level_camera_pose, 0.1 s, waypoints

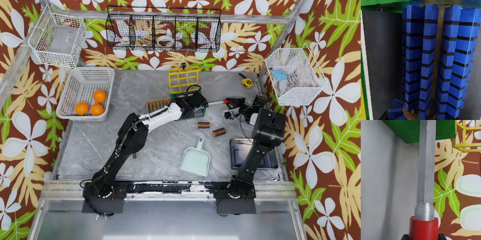R 289 910 638, -67 28 69, -9 -95 30, 24. L 50 897 592, 1 75 66, 17 65 -74, 48. Camera 981, 2 87 49, 100 -2 0
R572727410433528569491405530024 L513724398501575566517565426048

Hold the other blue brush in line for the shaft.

R572727410434528570492405530018 L512727398499577564515564424005
